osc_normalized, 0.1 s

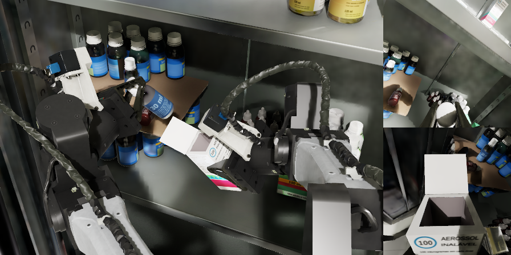R 300 104 173, 25 82 -51, 94 -7 34, 50. L 256 235 308, 99 -3 12, -9 -84 54, 23. Camera -271 -94 709, 72 32 -62, 40 -92 0

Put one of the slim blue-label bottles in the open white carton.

[0.000, 0.000, 0.000, 0.000, 0.000, 0.000, 0.08, 0.022, -0.051, -0.037, 0.013, 0.014, -0.038, 0.67]
